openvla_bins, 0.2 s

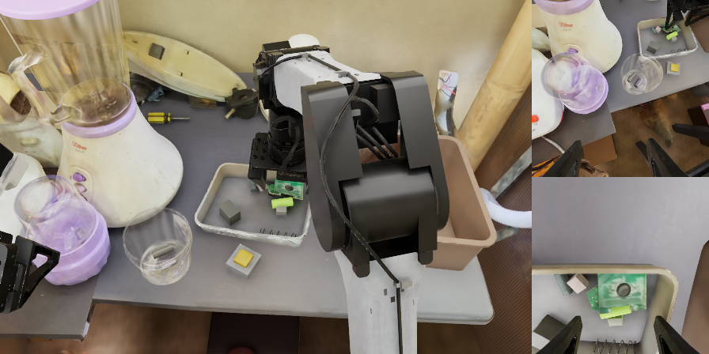R 32 13 775, 0 56 83, 99 10 -6, 67. L -254 79 511, 24 1 97, 94 25 -23, 59. Camera 665, 0 -62 -78

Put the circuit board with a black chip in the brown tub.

129 133 135 128 128 128 181 128 128 128 128 128 128 159
